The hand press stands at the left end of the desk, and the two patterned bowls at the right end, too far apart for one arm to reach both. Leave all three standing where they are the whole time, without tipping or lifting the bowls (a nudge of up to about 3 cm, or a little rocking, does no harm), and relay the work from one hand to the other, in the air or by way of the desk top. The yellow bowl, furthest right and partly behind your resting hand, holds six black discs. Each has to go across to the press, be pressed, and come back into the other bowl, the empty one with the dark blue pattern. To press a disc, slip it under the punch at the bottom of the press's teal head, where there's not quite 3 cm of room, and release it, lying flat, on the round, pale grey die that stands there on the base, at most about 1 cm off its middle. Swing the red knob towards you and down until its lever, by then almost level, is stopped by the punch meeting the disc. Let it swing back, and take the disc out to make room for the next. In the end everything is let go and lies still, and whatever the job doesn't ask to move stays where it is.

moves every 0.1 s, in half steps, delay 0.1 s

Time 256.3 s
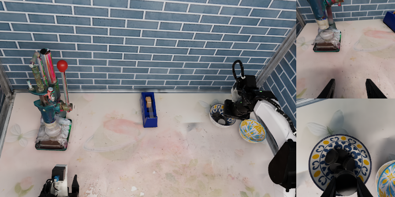C550 R619705409505592538599500487033 L464697327500539592600499501052

R504536531506494499490
R500530530506496501490
R499518524506498501490
R498508518506498501490
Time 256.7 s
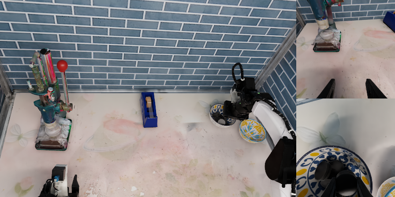C550 R620712412505592538599500488033 L464697327500539592600499501052

R497496512506498501514
R499496510506498501512
R499494510506498501508
R499496508
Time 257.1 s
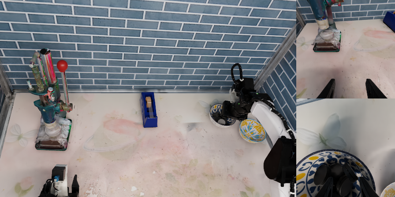C550 R620712413504592539599500488044 L464697327500539592600499501052

R500498504
hold
hold
R498498496
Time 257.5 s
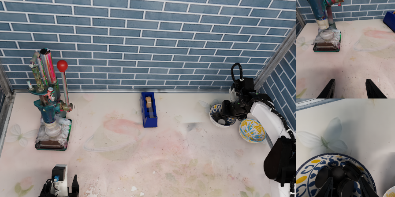C550 R619712414504591541599501489044 L464697327500539592600499501052

R499476490
R498454484
R497424471
R496394461
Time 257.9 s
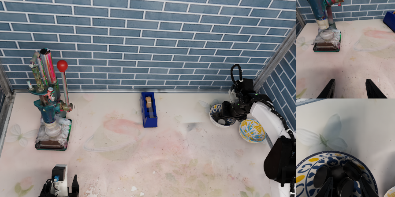C550 R619712413504592539599500489044 L464697327500539592600499501052

R495396441504504500509
R491418422504504498509
R487448406502506498514
R484460414506506499509
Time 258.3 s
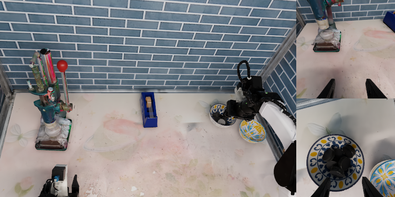C550 R618700401503592539599501490057 L464697327500539592600499501052

R488462430510508499511
R493456441512510499507
R498456462514510498506
R499462472512508497500
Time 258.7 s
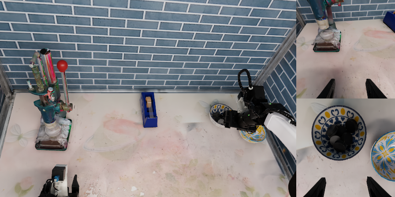C550 R615697388503592539599502489069 L464697327500539592600499501052

R503472488510508497500
R504480496506506497500
R506482501506506497500
R506482501506506497500
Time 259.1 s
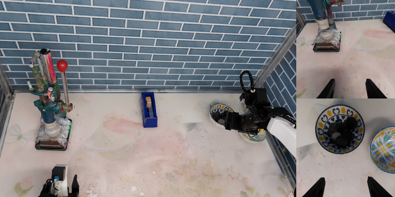C550 R615696387503591542599502488070 L464697327500539592600499501052

R506484501504506496500
R506482501504506496500
R504482500504504498500
R504484500
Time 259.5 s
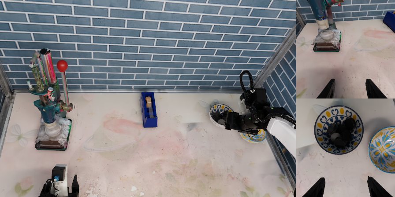C550 R615695387505590542599501487070 L464697327500539592600499501052

R502488500
hold
hold
hold
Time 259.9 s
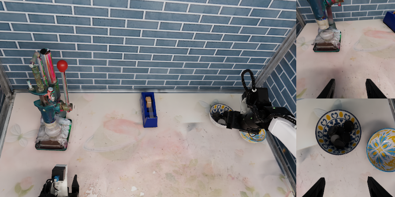C550 R616694387505590544599501486070 L464697327500539592600499501052

hold
hold
hold
hold
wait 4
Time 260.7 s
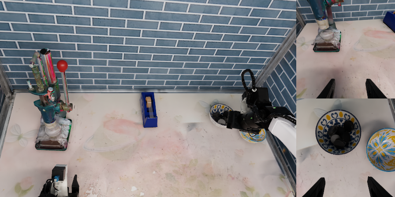C550 R616693387505590544599501486070 L464697327500539592600499501052

R500504500
R500504500
R500504500
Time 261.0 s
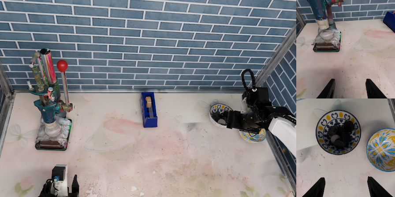C550 R616693387505590544599501486070 L464697327500539592600499501052

done
